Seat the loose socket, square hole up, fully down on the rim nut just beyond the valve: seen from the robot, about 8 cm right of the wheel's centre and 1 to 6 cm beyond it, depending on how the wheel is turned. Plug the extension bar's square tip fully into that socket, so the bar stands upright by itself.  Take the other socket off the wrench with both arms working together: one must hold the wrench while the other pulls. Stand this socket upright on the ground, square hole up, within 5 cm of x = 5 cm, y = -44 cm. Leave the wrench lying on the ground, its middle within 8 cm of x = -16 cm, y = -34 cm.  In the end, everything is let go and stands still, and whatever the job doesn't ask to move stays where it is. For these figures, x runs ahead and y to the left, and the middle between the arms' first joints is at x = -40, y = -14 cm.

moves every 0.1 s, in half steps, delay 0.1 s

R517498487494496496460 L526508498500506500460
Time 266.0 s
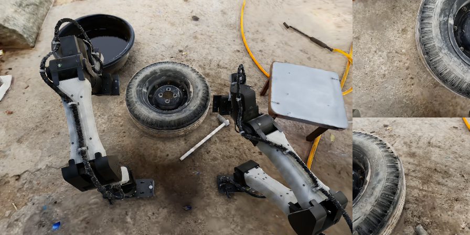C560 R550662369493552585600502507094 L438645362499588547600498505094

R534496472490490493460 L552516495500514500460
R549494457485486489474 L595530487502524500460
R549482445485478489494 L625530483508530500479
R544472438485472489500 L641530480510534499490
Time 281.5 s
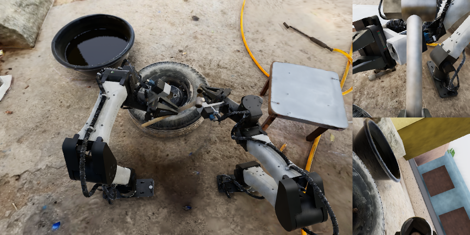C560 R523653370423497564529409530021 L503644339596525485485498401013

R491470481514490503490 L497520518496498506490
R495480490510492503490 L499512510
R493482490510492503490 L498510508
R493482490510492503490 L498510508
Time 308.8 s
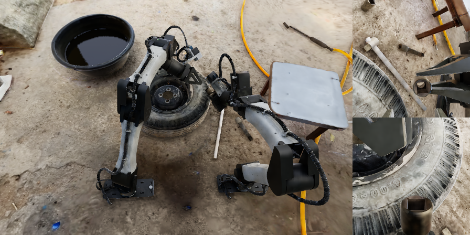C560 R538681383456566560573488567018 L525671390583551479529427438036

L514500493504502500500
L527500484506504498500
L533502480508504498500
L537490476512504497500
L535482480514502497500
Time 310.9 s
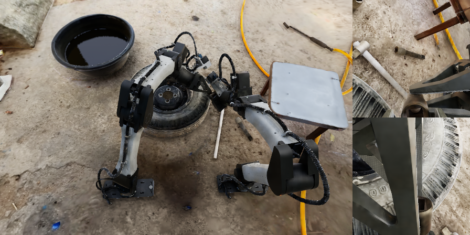C560 R538682383456566560574488567018 L535677385583552479527430434036

hold
L500496500500500500465
L500496500500500500465
L500498500500500500480
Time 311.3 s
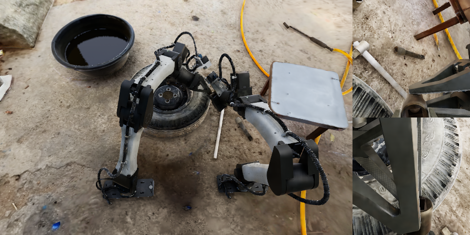C560 R538682383456566560574488567018 L535677385583552479527430434022

L500498500500500500480
L500498500500500500480
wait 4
R500500498500500500516
R500500498500500500516
R500500498500500500514
hold
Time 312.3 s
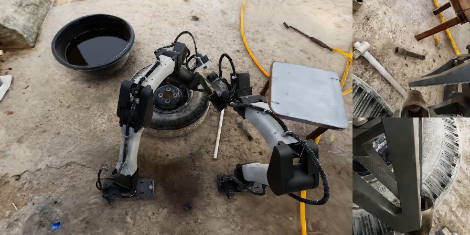C560 R538682383456566561574488567033 L535676385583552480527431433022

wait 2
R504500494
R508498492
R532494472 L494494504
R553494453 L485486509
R570508440486502495500 L465476524504498504490
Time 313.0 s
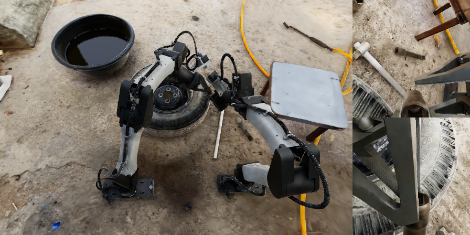C560 R540679382456564563574487566034 L535675385583552480527431433022

R570524436477502491500 L446478535505496510490
R563558444457504483500 L419512553512486529490
R563578454441510479500 L398552568517478547490
R566584462432516472500 L387588576520472563490
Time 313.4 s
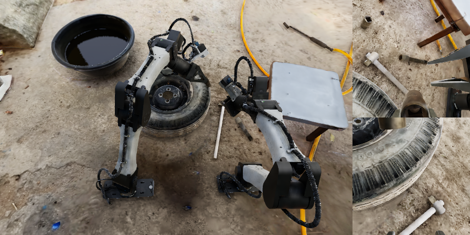C560 R552681375462572559577489563034 L529666391582556489531440427022

R580592465426522466500 L383588581528470572490
R591596459422526461500 L383576585534470572490
R597594454422528459500 L381566587538470572490
R591584453426526462500 L387556584538472564490
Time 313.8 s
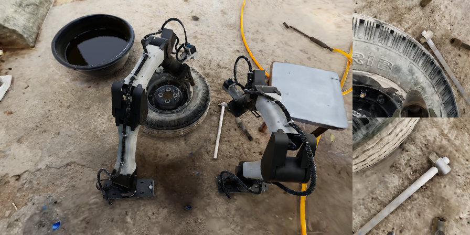C560 R562694373477591534582499557034 L514676400561579506557462427022

R587574453430526462500 L395546580539474558490
R575560454438524466500 L424546564534482544490
R567550456444522471500 L449546553528488534490
R555538457453518475500 L472544538523494521490
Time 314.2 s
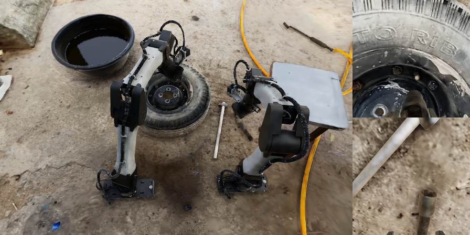C560 R572705371493599508587502549034 L503684407538590521570487430022

R544528460461516480500 L488540529519498515490
R532516462469512484500 L490522527516498509490
R524510465475510489500 L495504526516500507490
R518506467478508491500 L497496524514500505490
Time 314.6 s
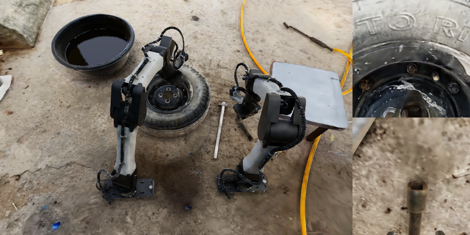C560 R577709370500600498590501545034 L501690409532592525572493431022

R516504469480506493500 L497498520512500505490
R516506469480506495500 L497498518512500505490
R514506469480506495500 L497498518512500505490
R512504473482504495500 L497500514510500505490
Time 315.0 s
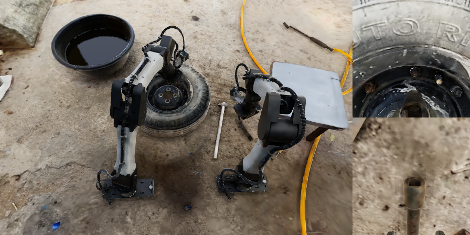C560 R578709369501600495590501543034 L501690410531591527572496431022

R505502478488502497500 L496500506506500502490
R503500486492502498500 L496500502
R500500492
hold
